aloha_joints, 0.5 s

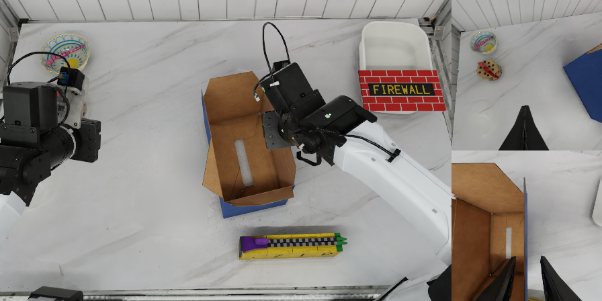R joints 35 94 80 -49 12 21, 347 -106 163, 49 8 -87, 18 -98 1, 40. L joints -7 68 61 -43 2 2, 324 257 199, 62 -12 -77, -18 -98 1, 0. Camera -7 6 846, 40 0 -91, -1 -100 0
[-0.118, 1.187, 1.064, -0.752, 0.043, 0.035, 0.00, 0.611, 1.636, 1.391, -0.852, 0.215, 0.374, 0.43]

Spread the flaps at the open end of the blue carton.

[-0.118, 1.187, 1.064, -0.752, 0.043, 0.035, 0.00, 0.616, 1.636, 1.389, -0.851, 0.218, 0.377, 0.37]
